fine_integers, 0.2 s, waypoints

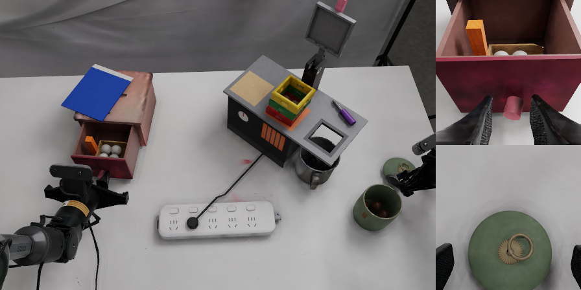R 411 -436 42, 50 25 -83, 45 -89 0, 98. L 392 259 70, 84 -8 -54, -10 -99 -1, 32. Camera 8 6 847, 51 -1 -86, -2 -100 0
41139,-43556,4173,-28008,-6720,-8658,9818,39232,25877,7002,27133,-1460,14870,3163

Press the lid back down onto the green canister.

41609,-43275,1993,-27903,-6852,-8605,9980,37949,26279,11849,28177,-822,14138,2698
